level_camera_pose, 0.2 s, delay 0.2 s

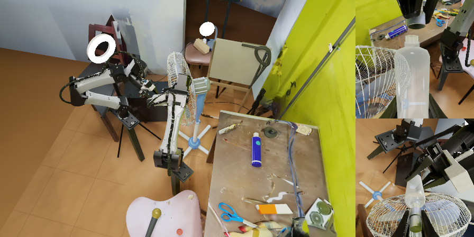R -70 804 623, -48 69 55, -14 -67 72, 17. L -112 879 683, 75 45 -49, -62 20 -76, 37. Camera 1127, 0 85 53, 100 0 0
R482701406452569555486433572017 L472720421575545451438520424037

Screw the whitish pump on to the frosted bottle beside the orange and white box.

R483703407455570555488433573000 L472720421575545451438520424000
